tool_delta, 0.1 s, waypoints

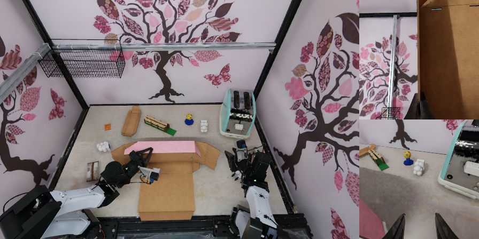R 247 747 441, -34 35 87, 93 1 36, 41. L -127 690 413, 63 0 77, -1 100 1, 3. Camera 879, 0 76 65, 100 0 0

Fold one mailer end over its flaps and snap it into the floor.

R500500500500501500501 L498501496501498497497
